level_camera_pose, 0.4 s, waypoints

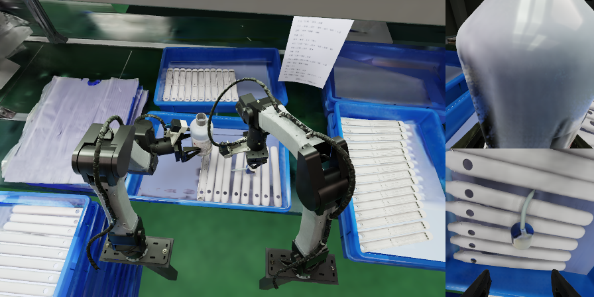R 112 745 428, 1 100 -2, -11 2 99, 61. L -70 726 485, 96 8 25, 26 -3 -97, 70. Camera 874, 1 85 53, 100 -2 0
R528686357501600498489502599061 L482682371596508525526497403070

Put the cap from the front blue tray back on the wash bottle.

R529707357500600498489502599061 L482682371596508525526497403030
